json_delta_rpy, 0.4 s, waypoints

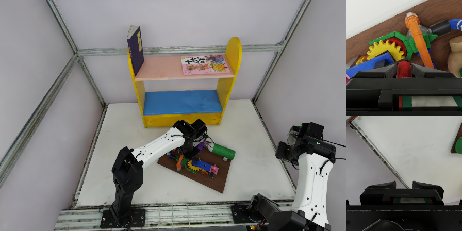R 188 -425 219, 35 -23 -91, 49 87 -3, 31. L 243 -10 144, 9 -11 -99, 78 63 0, 20. Camera -118 62 877, 65 -1 -76, -3 -100 -2

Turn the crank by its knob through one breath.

{"right": {"position": {"x": 0.1, "y": -0.2, "z": -0.3}, "rotation": {"roll": 0.0, "pitch": 0.0, "yaw": 0.1}}, "left": {"position": {"x": 15.3, "y": -13.4, "z": 1.0}, "rotation": {"roll": -1.0, "pitch": -1.5, "yaw": -1.0}, "grip": 0.10}}
